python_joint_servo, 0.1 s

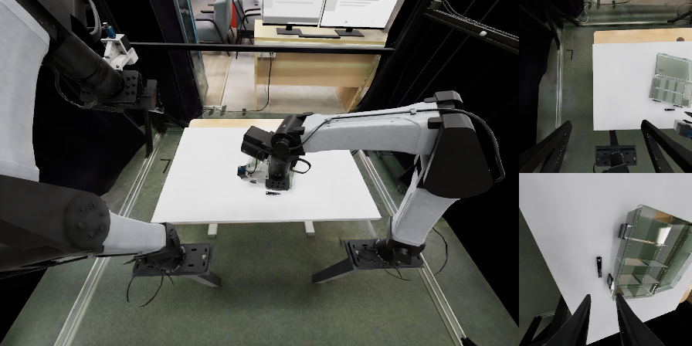R joints 62 109 85 -60 12 -24, 208 10 97, 22 -1 -98, 97 -8 22, 36. L joints 13 76 98 -83 7 12, 276 353 326, 50 0 -87, -2 -100 -1, 95. Camera -109 81 571, 60 -4 -80, -3 -100 2
right.servo_j([1.087, 1.911, 1.487, -1.048, 0.206, -0.421])
right.gripper.move(0.036)
left.servo_j([0.231, 1.321, 1.711, -1.448, 0.121, 0.215])
left.gripper.move(0.095)

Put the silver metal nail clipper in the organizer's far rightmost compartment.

right.servo_j([1.090, 1.951, 1.419, -0.969, 0.209, -0.417])
right.gripper.move(0.034)
